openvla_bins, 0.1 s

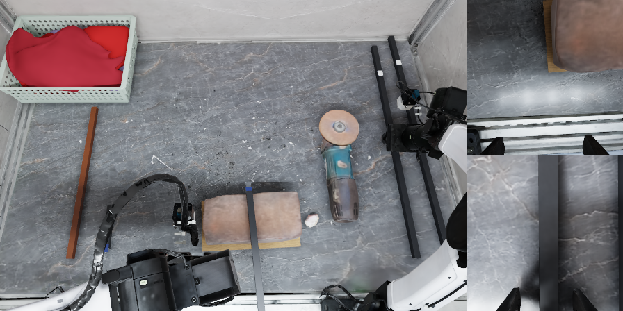R 422 -44 841, -1 -3 100, 100 1 1, 44. L -85 206 597, 2 13 99, 100 1 -2, 65. Camera 781, 0 -37 -93

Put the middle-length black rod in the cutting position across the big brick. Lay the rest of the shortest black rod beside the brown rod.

128 128 128 129 128 128 120 148 135 126 130 127 127 176
